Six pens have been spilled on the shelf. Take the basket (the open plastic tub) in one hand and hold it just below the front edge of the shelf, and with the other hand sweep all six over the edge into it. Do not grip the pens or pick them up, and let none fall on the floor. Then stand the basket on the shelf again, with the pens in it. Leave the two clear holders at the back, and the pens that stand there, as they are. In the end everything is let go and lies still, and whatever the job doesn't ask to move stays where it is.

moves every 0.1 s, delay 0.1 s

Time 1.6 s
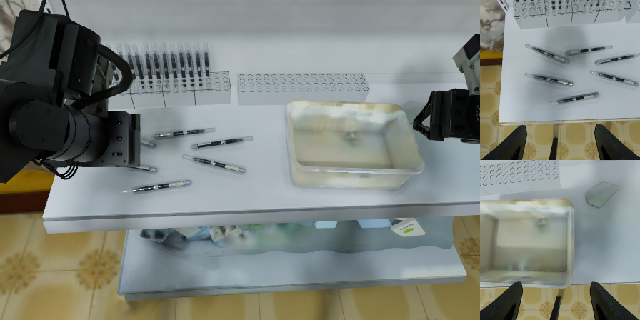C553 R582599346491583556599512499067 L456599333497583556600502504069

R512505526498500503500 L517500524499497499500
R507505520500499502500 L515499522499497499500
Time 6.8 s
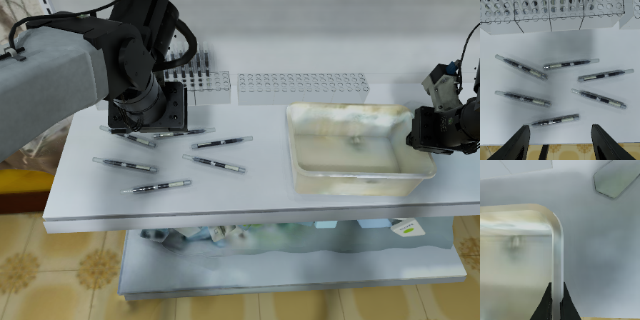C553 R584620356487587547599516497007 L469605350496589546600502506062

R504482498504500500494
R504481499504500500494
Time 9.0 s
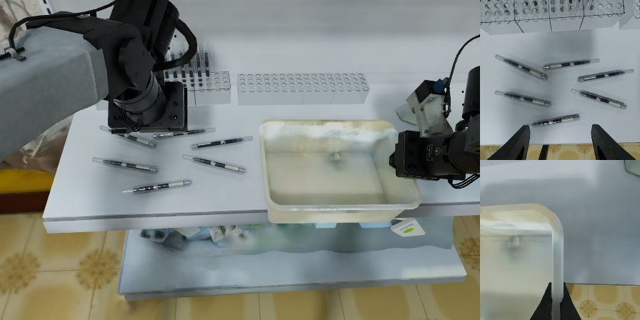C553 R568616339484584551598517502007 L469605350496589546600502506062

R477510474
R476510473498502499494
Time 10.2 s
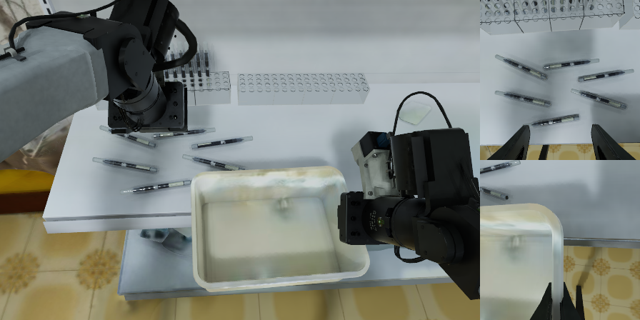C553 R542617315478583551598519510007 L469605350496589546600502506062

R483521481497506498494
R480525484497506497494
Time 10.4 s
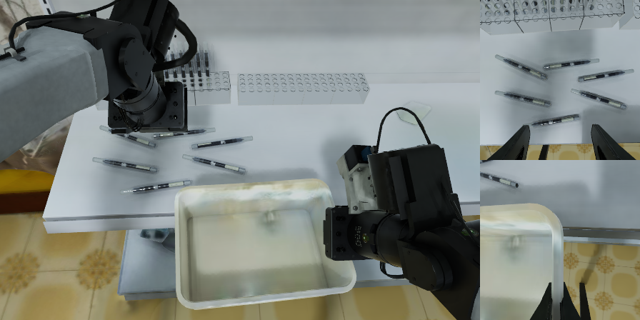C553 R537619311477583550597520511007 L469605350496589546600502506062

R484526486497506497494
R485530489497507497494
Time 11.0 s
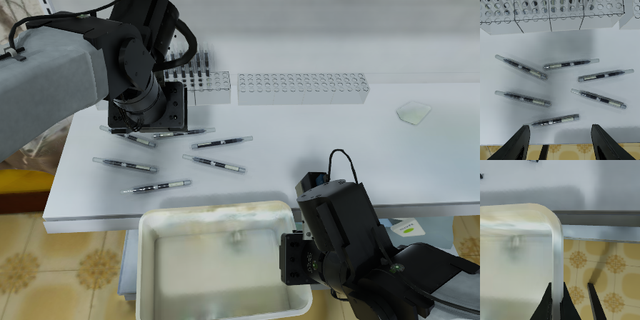C553 R524628306475583549597522512007 L469605350496589546600502506062

R488533492497507495494
R490535491497507494494 L494503506
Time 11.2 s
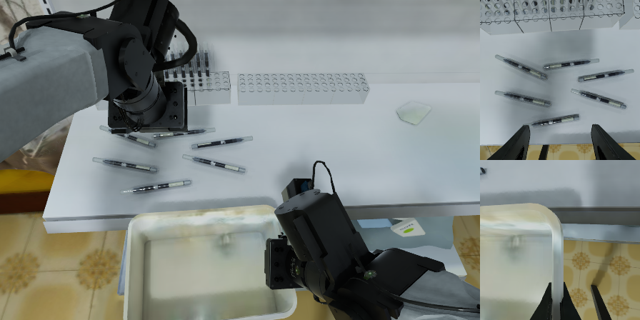C553 R518632306475583549597522512007 L469605350496589546600502506062

R487535493499507495494 L488506512
R490532493499506495494 L487507513
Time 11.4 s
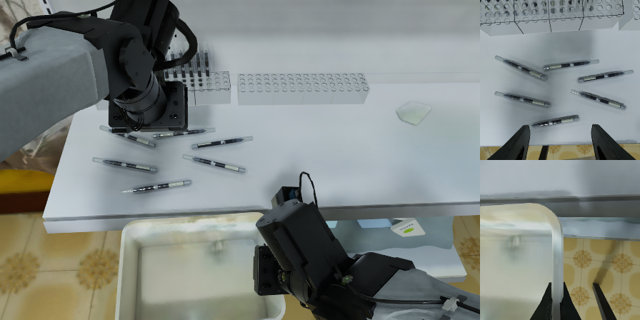C553 R514636305475584549597523511007 L469605351496588547600502505062

R493532492498507494494 L478511518500500501500
R492530494500507494494 L472512523501500500500
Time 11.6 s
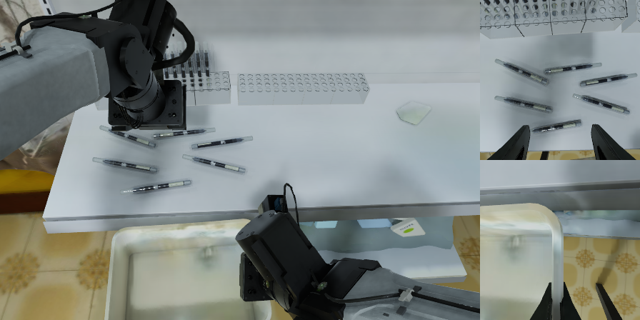C553 R510641304475584548597522510007 L468607353496588547600502505062

R489532495500506495494 L468515527501501500500
R495522499501506496494 L476512517
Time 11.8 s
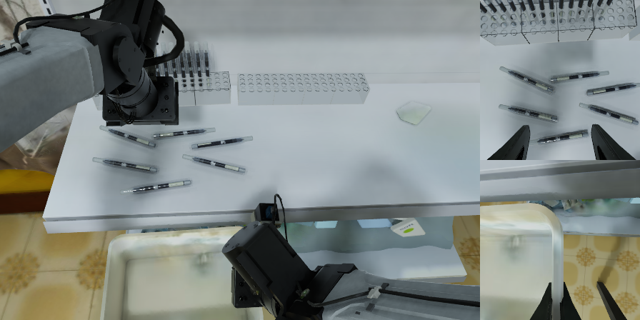C553 R508644302476585547597522510007 L465608356495588548600502506062

R493519502502506496494 L478512517500502500500
R487520505504505497494 L477510521501503499500
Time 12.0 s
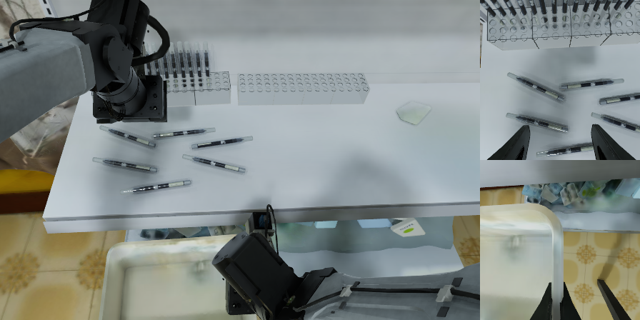C553 R506649301478586546597521509007 L459611360494587548600503507062

R481525504503504497494 L471513527502502499500
R490519504503504496494 L476512517
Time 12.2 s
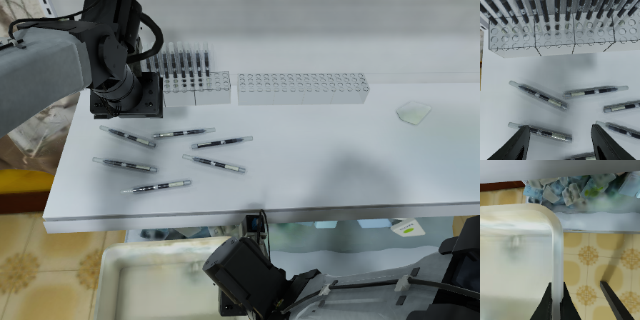C553 R503652301477586546597521508007 L455612365495586550600503506062

R489518506503505496494 L478513517
R485518509504505497494 L477512521501503499500
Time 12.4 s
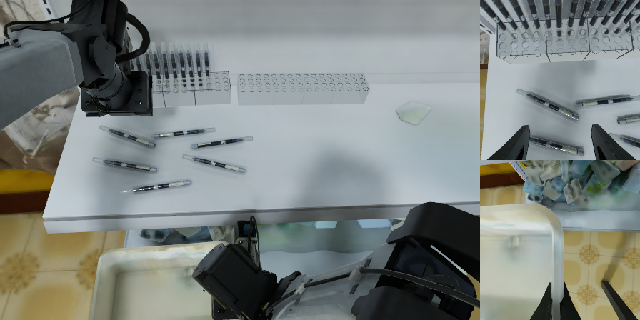C553 R500656300478586546598520508007 L451615368494586550600503507062

R480523509504504497494 L471514527
R489517506504504497494 L476513517
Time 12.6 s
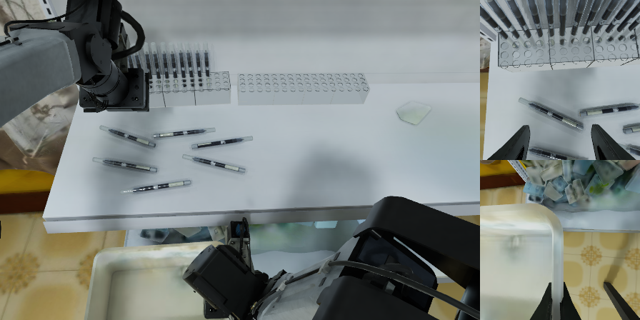C553 R497658301478586546598521508007 L448616373495586551600503506062

R493510510503504497494 L478514517500502500500
R493504516504504497494 L478514521
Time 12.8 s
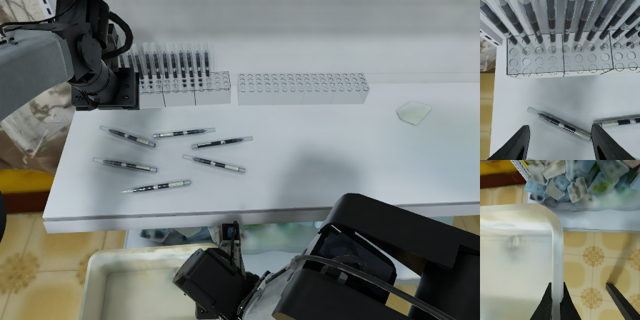C553 R494661301478586546598521508007 L443619376494586551600503506062

R490503521504504497494 L474517525502502499500
R497505515503503496494 L477516516
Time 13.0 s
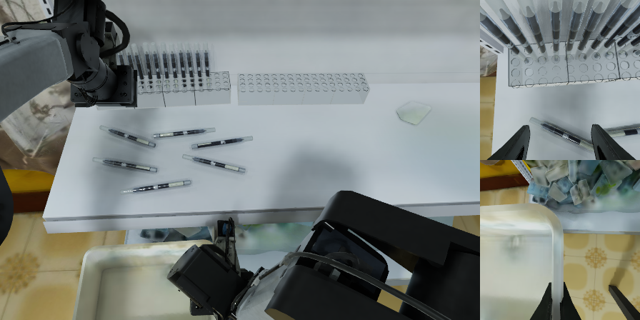C553 R491660303477585547597522508007 L441620380495585553600503505062

R501506514503503495494 L484520510
R503506514502503494494 L492520509
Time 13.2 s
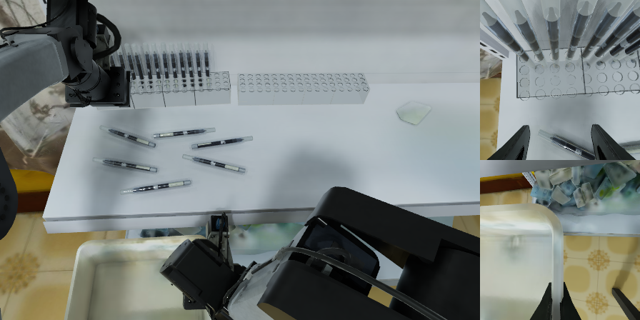C553 R489660305476585547597523508007 L437624383494585553600503506062

R503506513502503495494 L495517508
R502504514503503495494 L500516503500501499500
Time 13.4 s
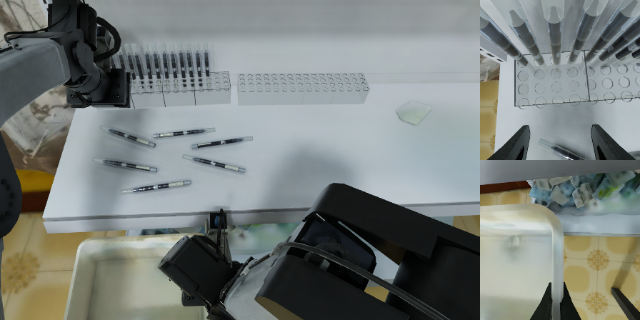C553 R488660307477585547597522507007 L436626385495584553600503505062

R502505513502502495494 L504512501502501499500
R502505514502502495494 L507510498
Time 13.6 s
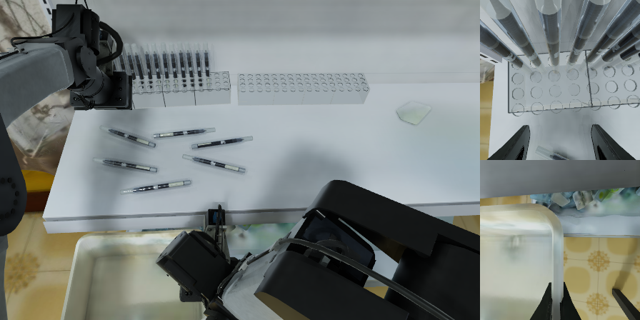C553 R487659308477585547597522507007 L436628387495583555600503505062

R504506511502502495494 L505515491
R504507509502502495494 L506515489497500499500
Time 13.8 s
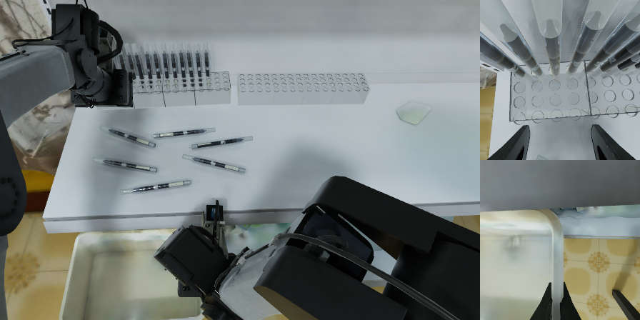C553 R487658310478585548597522507007 L436627388495581558600503505062

R504508508502501495494 L509515489
R503507509502502496494 L512516488497500498500
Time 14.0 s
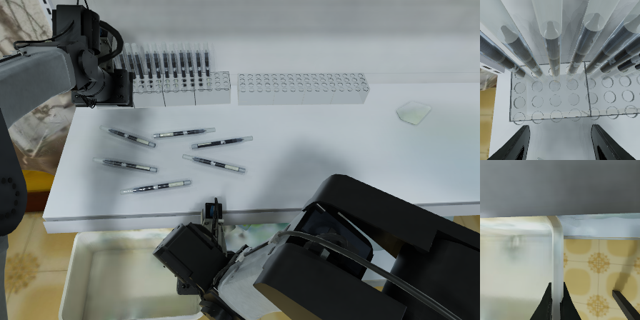C553 R486658310478585548597522507007 L436627389494580559600504505062

R503507510502502496494 L515516487497500498500
R503507510502502496494 L517516487497501497500
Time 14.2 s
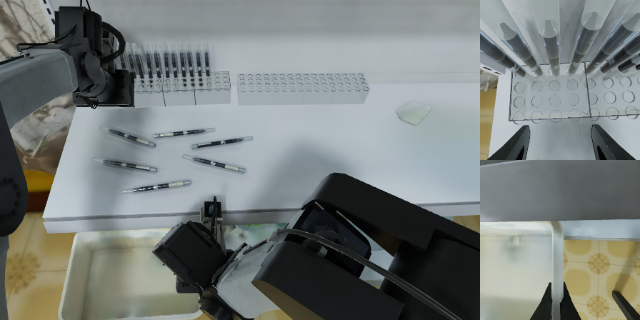C553 R486658311478585548597522507007 L437627389493579560600505506062

R504507508501502495494 L516516486496501496500
R505508506501502495494 L513514487496501496500
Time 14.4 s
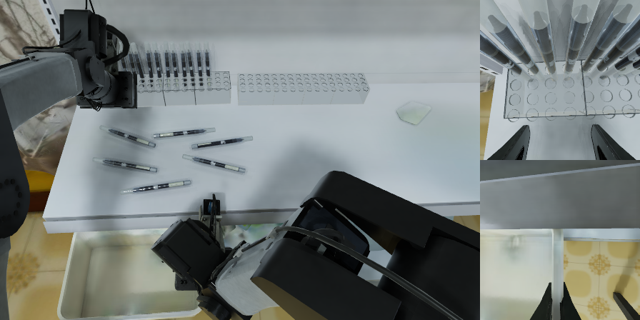C553 R485658312478585548597522507007 L438628389492579561600506506062

R504508505501501496494 L510513487495501496500
R505508504501501496494 L507506491497501497500
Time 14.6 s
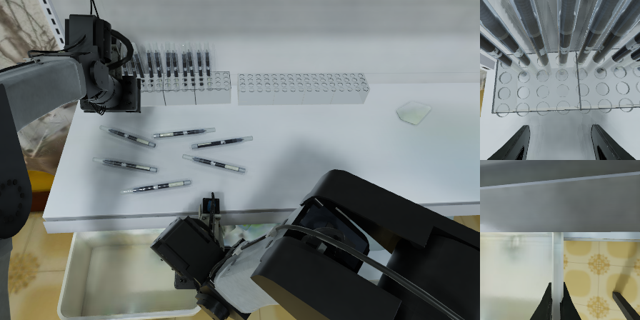C553 R485658312478585548597521507007 L440630388493580560600505505062

R505508504501502496494 L504505492498500497500
R505508504501502496494 L504505492498500497500
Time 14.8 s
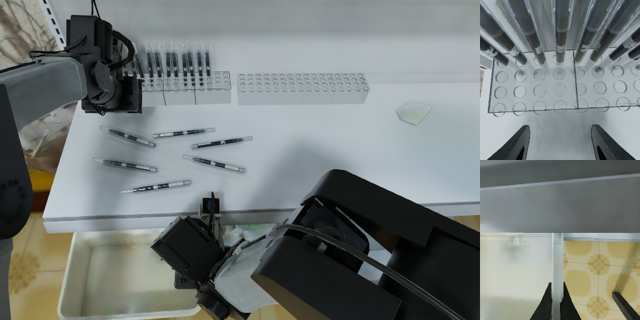C553 R485658312478585548597521507007 L440630388494580560600504505062

R505507504502502496494 L503502494
R505503504502502497494 L502497497
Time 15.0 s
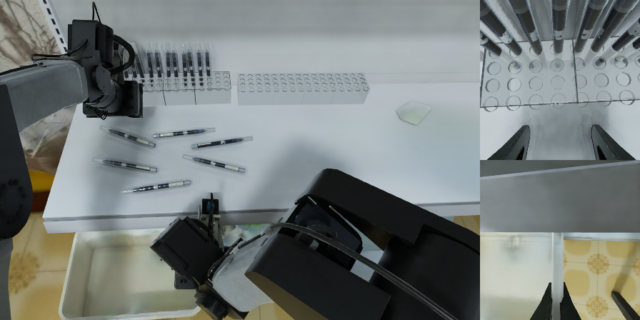C553 R485659312479585548598520507007 L441633386495581558600503505062

R504501503502501498494 L501495499
R502499503 L501494500
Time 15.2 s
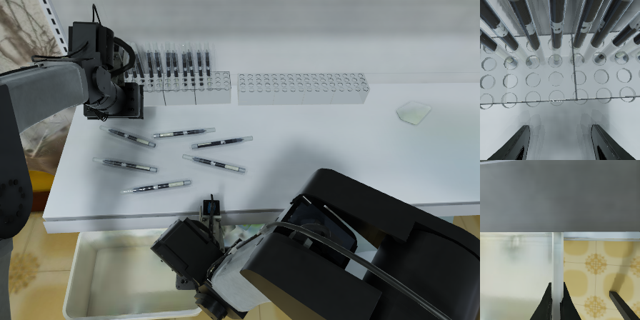C553 R486660313481585548598518506007 L441633385496582557600502505062

L500492501
L500492501
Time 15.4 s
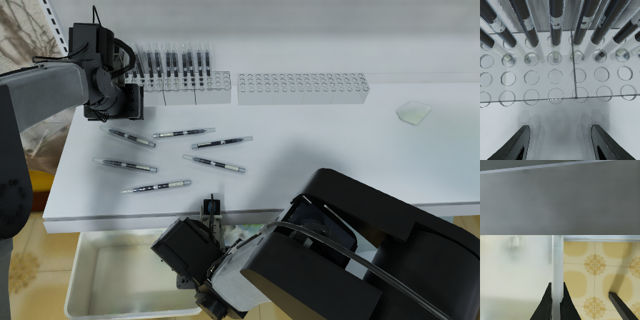C553 R487660313482585549598518506007 L441634385496582557600502505062

L500492501
L500493501
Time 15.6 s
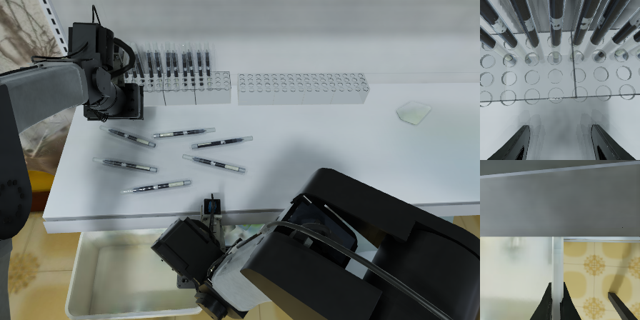C553 R487660313482585549598517506007 L441633385496582557600502505062

L500496501
hold
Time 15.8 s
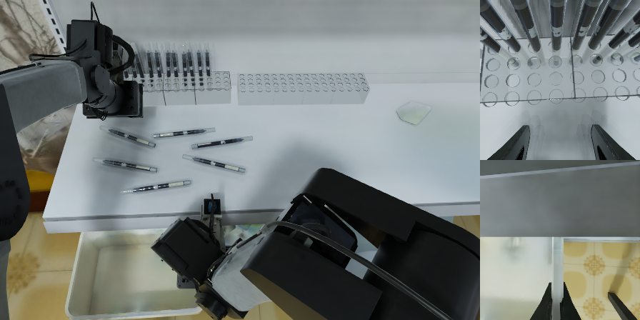C553 R487660313482585549598517506007 L441632385496581558600502505062

hold
hold
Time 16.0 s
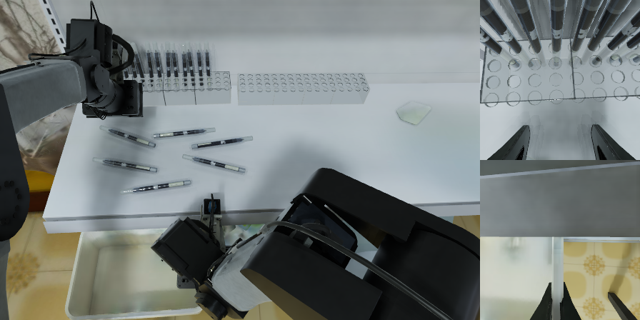C553 R487660313482585549598517506007 L441631385496581558600502505062

L500508499
L500514498501500501500
L500519496
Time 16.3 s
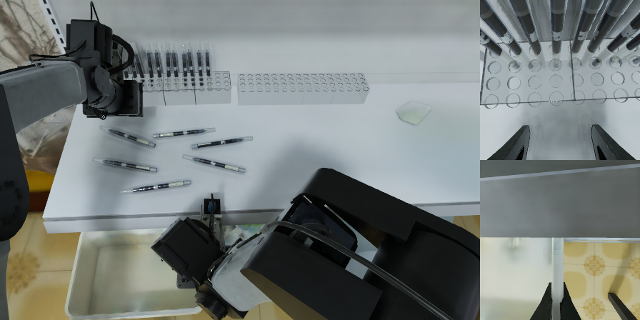C553 R487660313482585549598518506007 L441632386496580559600502505062

L500519494500500501500
L499516494
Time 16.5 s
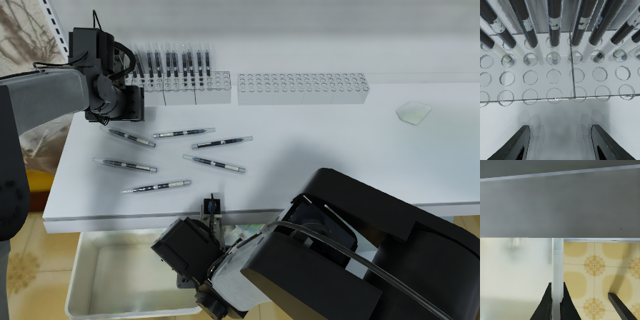C553 R487660313482585549598518506007 L441634385496580560600502505062

L498515492498499501500
L498511490498498500500
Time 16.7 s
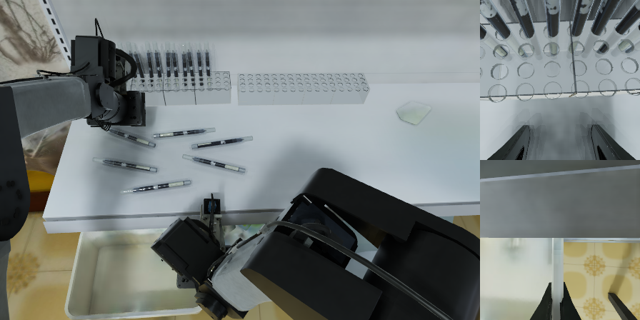C553 R487660313482585549598518506007 L442637384496580560600502505062

L499508489498497500500
L499510481496495500500
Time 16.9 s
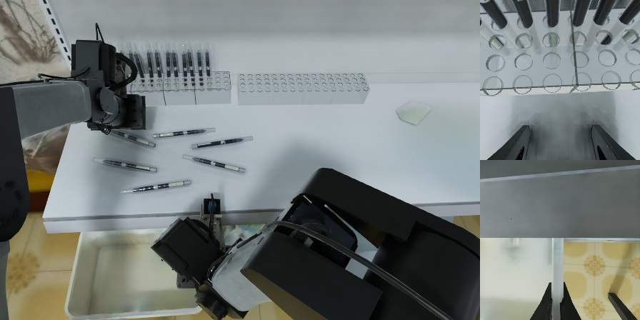C553 R487660313482585549598518506007 L442638383496580560600501505062

L500512476495493500500
L500512469494492500500
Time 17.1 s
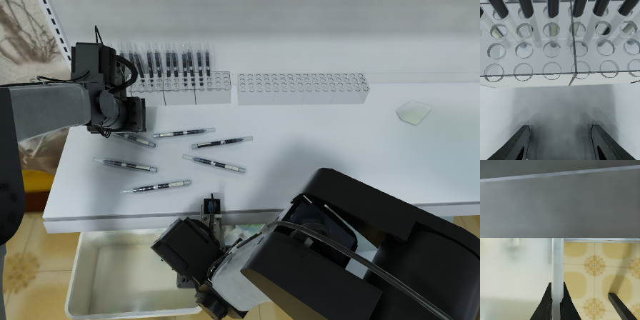C553 R487660313482585549598518506007 L442638381496580560600501506062

L499512464493491500500
L499512462492491500500
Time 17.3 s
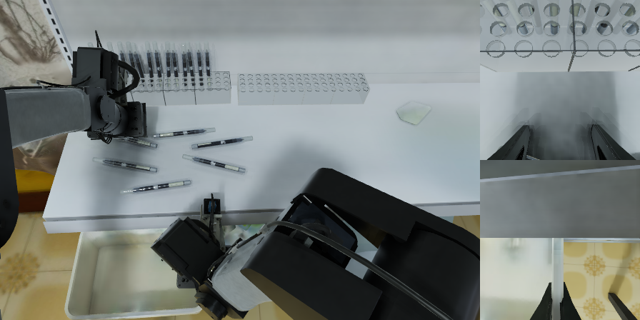C553 R487660313482585549598518506007 L443638378494581559600501508062

L499512461492491500500
L500512461492493500500
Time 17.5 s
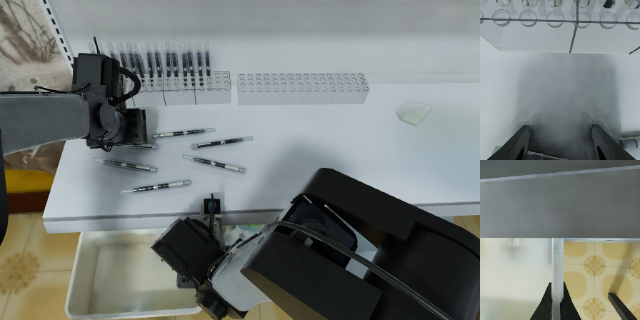C553 R487660313482585549598518506007 L443638371492582556599500513062

L501512460492495500500
L502512460491496500500
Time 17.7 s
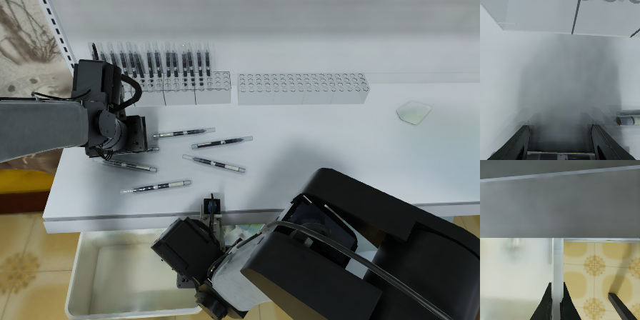C553 R487660313482585549598518506007 L444638365492584554599500515062

L503512460491498500500
L504512460491499500500
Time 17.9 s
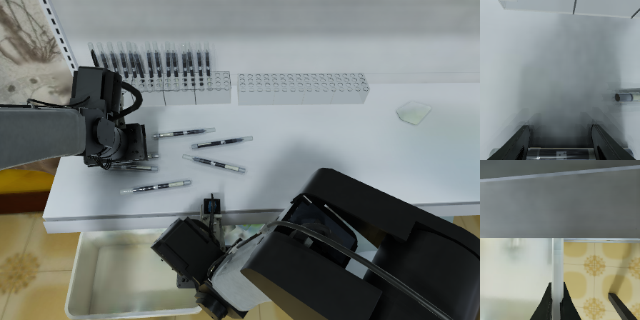C553 R487660313482585549598518506007 L445638359492585552599500516062

L505512460491501500500
L505512460491502500500
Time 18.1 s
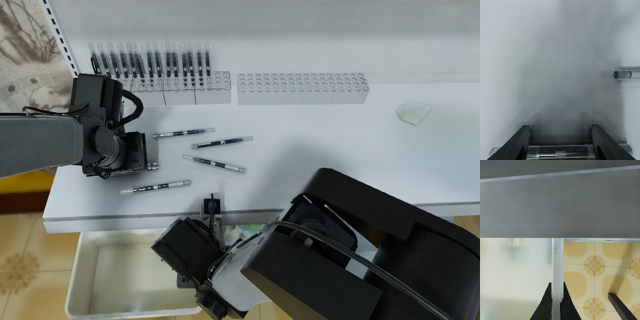C553 R487660313482585549598518506007 L446638353492587549599501516062

L506512460491503500500
L506512460491503500500
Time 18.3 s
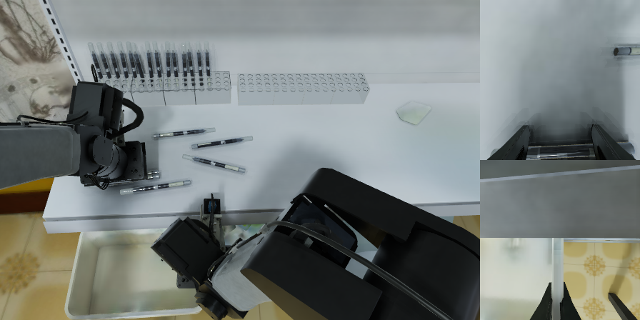C553 R487660313482585549598518506007 L447638349492588548599501515062

L507512460491504500500
L507512459491505500500
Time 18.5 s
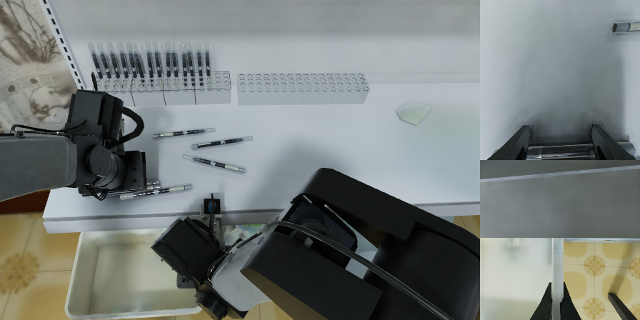C553 R487660313482585549598518506007 L448638342493589545599502513062

L506511459490505500500
L506508460492505500500
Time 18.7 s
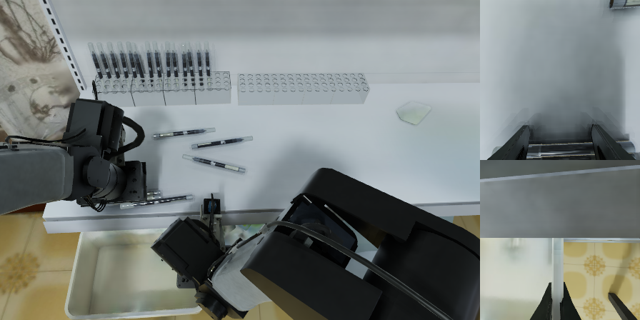C553 R487660313482585549598518506007 L449638336494590543599502511062

L505505462494505500500
L504494470496504500500
